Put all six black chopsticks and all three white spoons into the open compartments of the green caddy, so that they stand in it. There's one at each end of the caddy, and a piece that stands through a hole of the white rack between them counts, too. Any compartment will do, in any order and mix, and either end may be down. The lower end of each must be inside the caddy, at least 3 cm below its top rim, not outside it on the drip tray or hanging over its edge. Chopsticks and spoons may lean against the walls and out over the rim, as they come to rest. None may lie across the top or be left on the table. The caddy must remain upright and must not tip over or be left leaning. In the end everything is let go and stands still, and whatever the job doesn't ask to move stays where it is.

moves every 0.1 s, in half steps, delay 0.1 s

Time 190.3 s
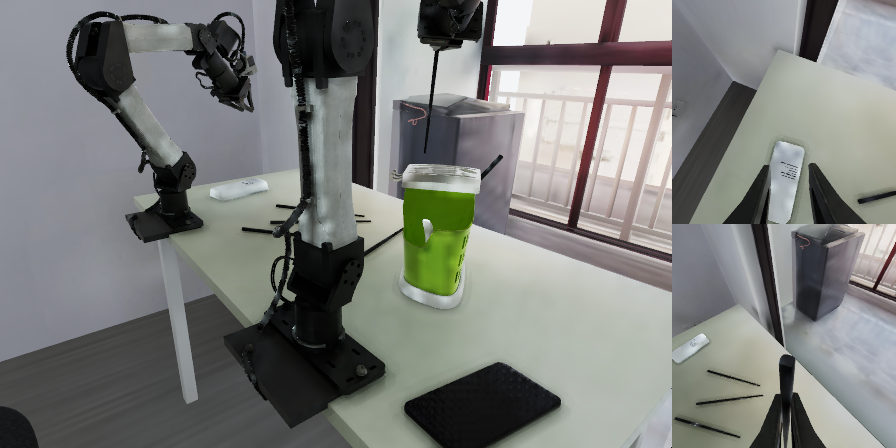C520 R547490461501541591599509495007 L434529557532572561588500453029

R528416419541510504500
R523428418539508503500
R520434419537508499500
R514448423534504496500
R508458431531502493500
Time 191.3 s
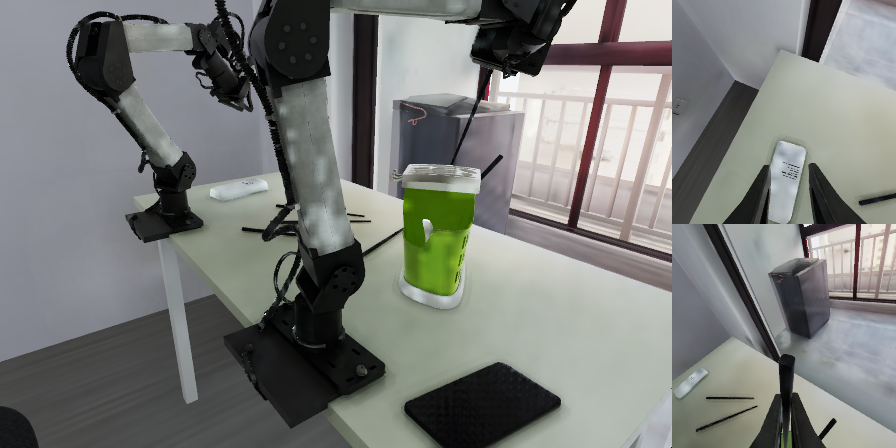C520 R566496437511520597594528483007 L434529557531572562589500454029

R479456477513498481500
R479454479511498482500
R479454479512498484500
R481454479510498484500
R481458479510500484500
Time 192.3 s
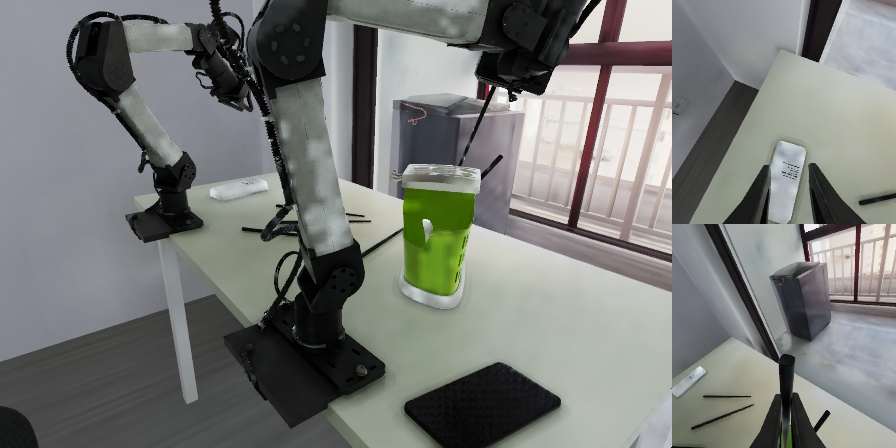C520 R567501435511517598595528485007 L434529557531572562589500454029

R479442485508500485500
R480446489508500485500
R486458494505500488500
R495474497504500493500
R504490501
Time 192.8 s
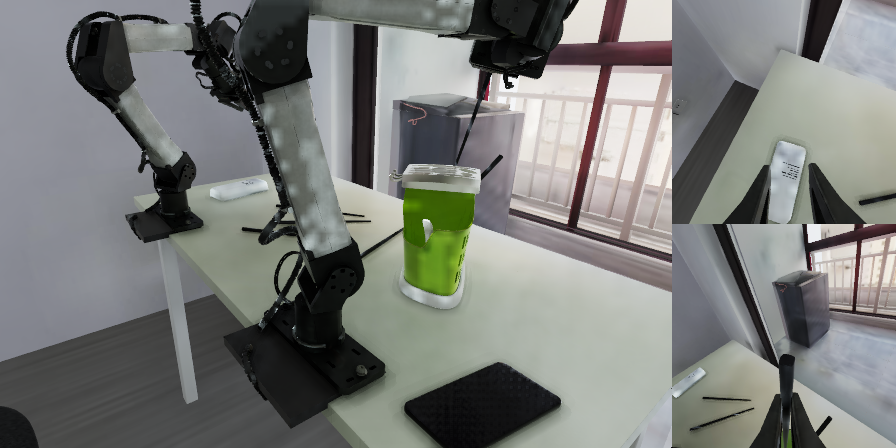C520 R563494433511513598597522486007 L434529557531572562589500454029

R504500501
R504502501
R504504501
R504504501
R504504501
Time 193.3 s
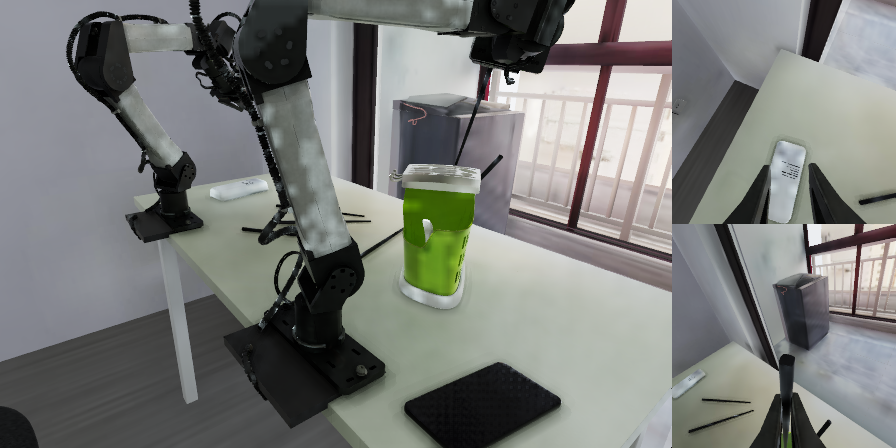C520 R563493433511512599597521486007 L434529557531572562589500454029

R504504501
R504504501
R504504501
R504504501
R504504501
R499526504
R494550508
R489580512
R481596514
R478584517
R474574518502500493500
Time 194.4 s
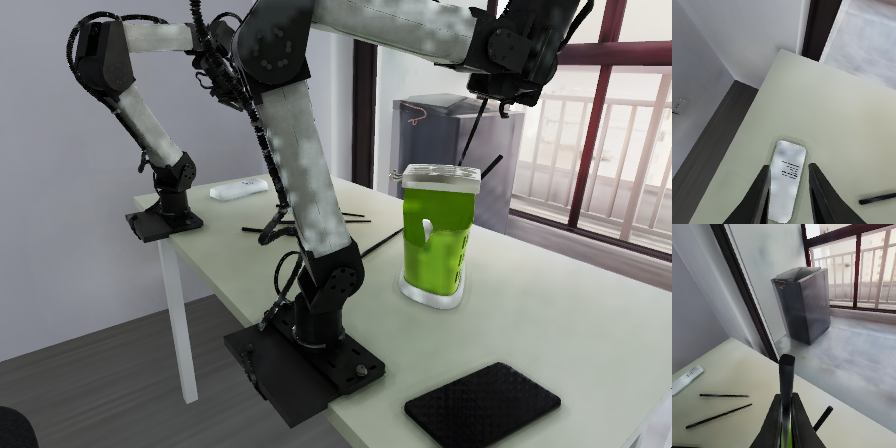C520 R563506434511514598596526485007 L434529557531572561589500454029

R474570518502502491500
R479562515502502491500
R481552514502502491500
R483546513503502489500
R486536510502502491500
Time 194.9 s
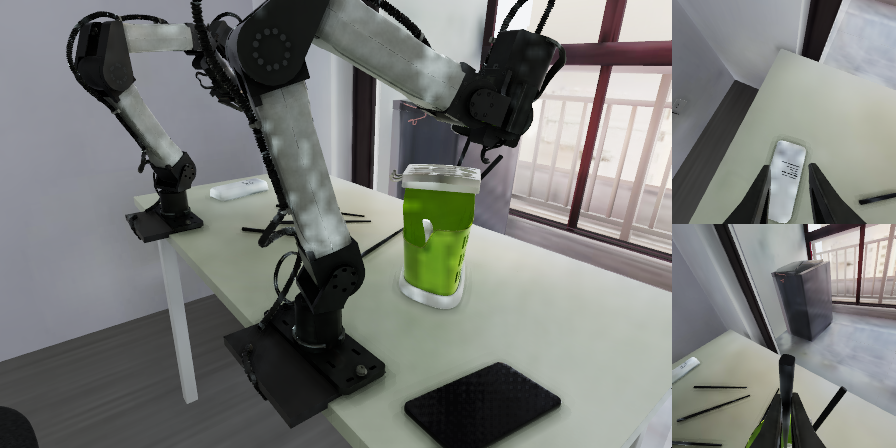C520 R560520436511514598596525486007 L434529557531572561589500454029

R488528510
R493514506
R493514506
R493518504499502502521
R491520505499502502521
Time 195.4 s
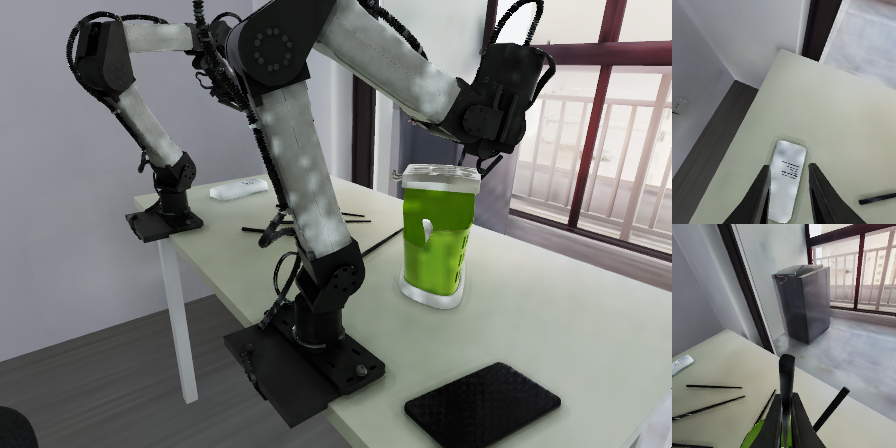C520 R559522437512512599597520486011 L434529557531572561589500454029

R491522505497500505513
R491522505
R493516504
R496512501
R505486503497502505500
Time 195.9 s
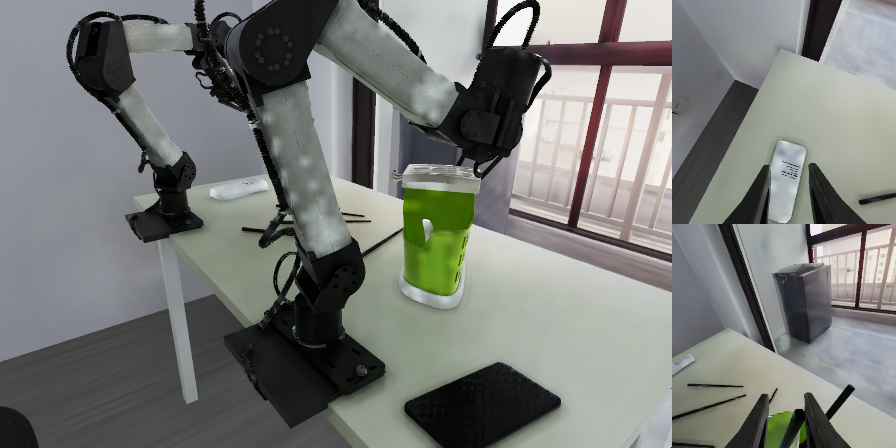C520 R558524438511512599597521487027 L434529557531572561589500454029

R516460506497502505500
R526442517493504512500
R536428531491504517500
R540454549480504531500
R543488560471508544500
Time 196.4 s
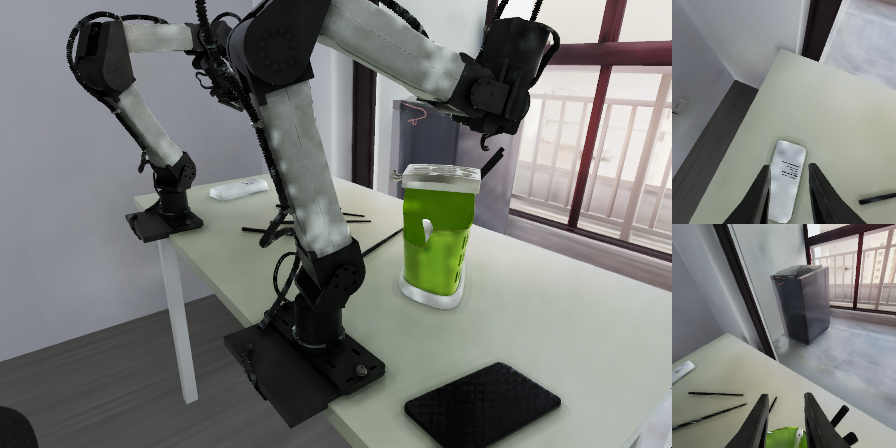C520 R562512442512514598596523485027 L434529557531572561589500454029

R537526568461510551500
R531546570457512552500
R520562567454512549500
R513570563451512546500
R502578556449512540500
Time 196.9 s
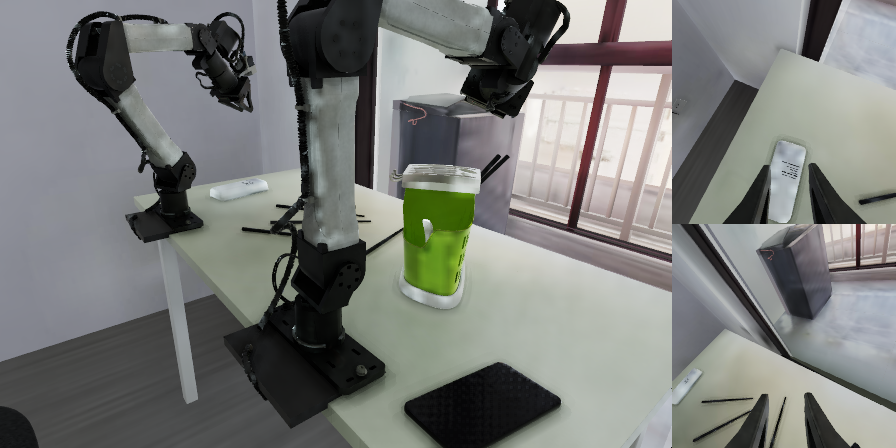C520 R568515457509536593588541475027 L434529557531572561589500454029

R495580552450510536500
R486584544449510532500
R483586541448508528500
R477586534449506524500
R473588529448506520500
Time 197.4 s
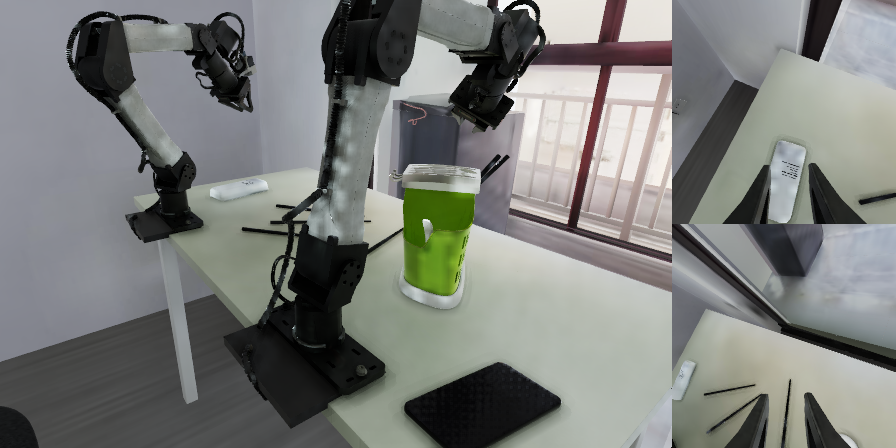C520 R566528470503562579579546460027 L434529557531572561589500454029

R467590522449504517500
R463590517448504516500
R460590512448502514500
R459588508447502510500
R456588501448500507500
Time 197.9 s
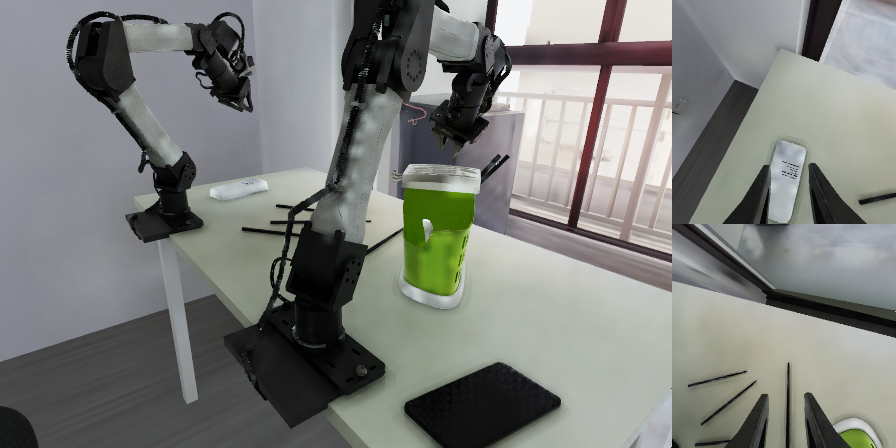C520 R558544478498582558576539448027 L434529557531572561589500454029

R455588495447500505500
R452590487445498504500
R452588485446498502500
R449588478445496498500
R452584471447496497500
